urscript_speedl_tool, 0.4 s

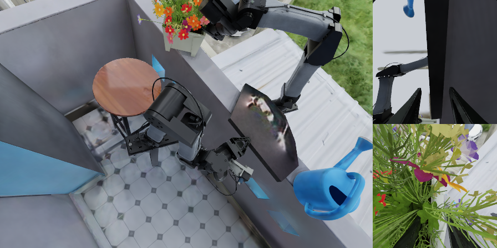R 151 524 598, -23 68 70, 90 41 -11, 43. L 306 628 169, 86 7 51, -5 100 -4, 53. Camera 769, 14 93 34, 99 -15 0

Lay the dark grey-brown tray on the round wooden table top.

speedl(in_tool([0.000, 0.000, 0.000, 0.00, 0.00, 0.00]), a=5) # right
rq_move(134) # right
speedl(in_tool([0.011, -0.002, 0.023, 0.01, 0.22, 0.01]), a=5) # left
rq_move(85) # left
